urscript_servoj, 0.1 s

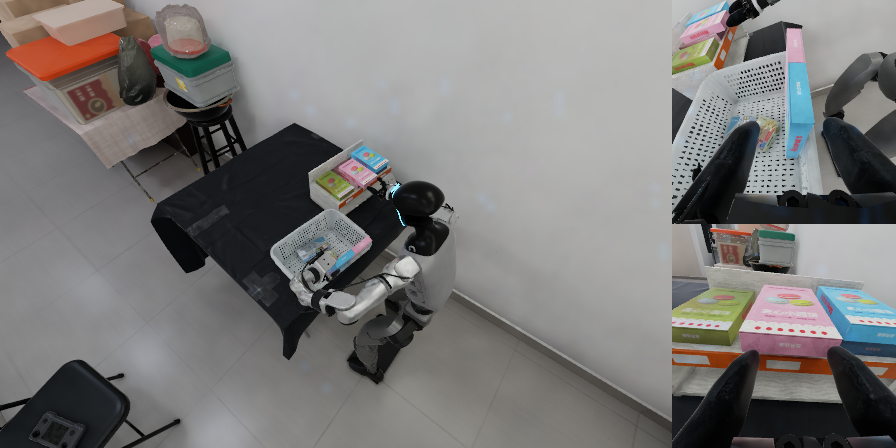R joints -11 -42 -8 -19 39 20 -17, 352 -278 145, 98 -16 -14, -15 -98 12, 56. L joints -46 90 -47 16 -63 -39 -82, 234 181 179, -1 -87 -49, -95 16 -28, 57. Camera -151 657 1172, 38 -50 -78, -79 -61 0
servoj([-0.1974, -0.7334, -0.1477, -0.3322, 0.6816, 0.3549, -0.3027]) # right
rq_move(72) # right
servoj([-0.8004, 1.5678, -0.8206, 0.2789, -1.1014, -0.6858, -1.4256]) # left
rq_move(69) # left

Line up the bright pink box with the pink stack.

servoj([-0.2757, -0.7153, -0.1783, -0.2569, 0.7758, 0.3678, -0.2651]) # right
rq_move(70) # right
servoj([-0.7729, 1.5781, -0.8253, 0.2919, -1.0699, -0.7522, -1.4157]) # left
